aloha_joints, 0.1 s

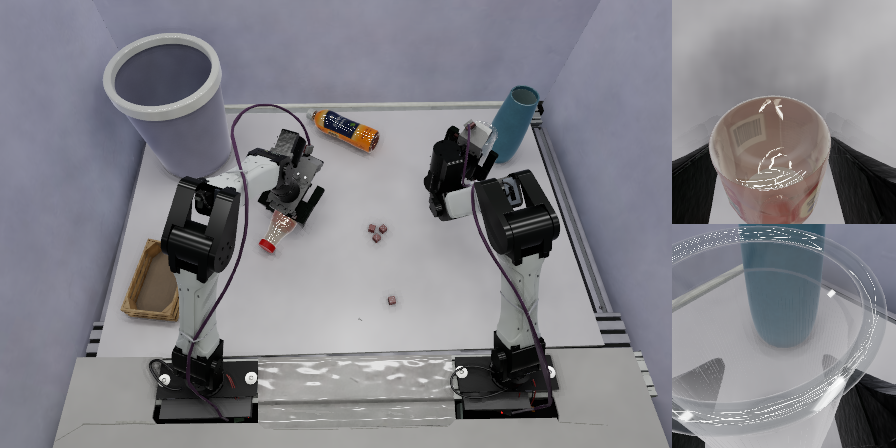R joints 15 124 63 55 60 6, 517 -320 107, 70 -71 -4, -71 -70 1, 78. L joints -22 120 84 -38 3 10, 390 151 24, 25 -16 -96, -53 -85 0, 80. Camera -171 49 956, 50 -1 -87, -2 -100 0
[-0.377, 2.086, 1.466, -0.664, 0.054, 0.180, 0.93, 0.260, 2.157, 1.094, 0.963, 1.044, 0.099, 0.90]

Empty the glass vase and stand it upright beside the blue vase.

[-0.377, 2.086, 1.466, -0.664, 0.054, 0.180, 0.87, 0.260, 2.157, 1.094, 0.963, 1.044, 0.099, 1.00]
